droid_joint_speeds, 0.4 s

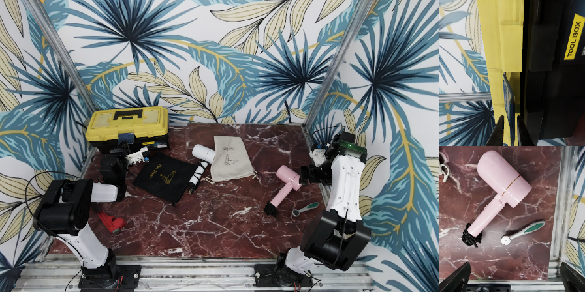R joints -27 86 85 -78 -5 -26, 274 -423 193, 20 0 -98, -2 -100 0, 91. L joints 1 102 37 63 -6 90, 473 331 159, 99 13 -6, -6 1 -100, 13. Camera -111 -58 886, 62 -2 -78, -1 -100 2

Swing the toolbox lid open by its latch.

[0.00, 0.00, 0.00, 0.00, 0.00, 0.00, 0.00, 0.00, -0.05, 0.04, -0.08, -0.01, 0.00, 1.00]
